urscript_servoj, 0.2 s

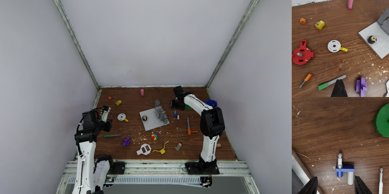R joints 16 115 92 -51 7 27, 431 -192 87, 28 -3 -96, -19 -98 -3, 57. L joints 13 46 53 -55 21 20, 238 298 228, 68 -21 -70, -28 -96 2, 0. Camera -130 49 910, 64 2 -77, 0 -100 -2
servoj([0.2854, 1.9996, 1.6004, -0.8897, 0.1175, 0.4746]) # right
rq_move(100) # right
servoj([0.2203, 0.8071, 0.9208, -0.9553, 0.3615, 0.3450]) # left
rq_move(255) # left

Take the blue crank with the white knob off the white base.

servoj([0.2848, 2.0352, 1.5851, -0.8772, 0.1218, 0.4634]) # right
rq_move(99) # right
servoj([0.2246, 0.7754, 0.9299, -0.9476, 0.3592, 0.3280]) # left
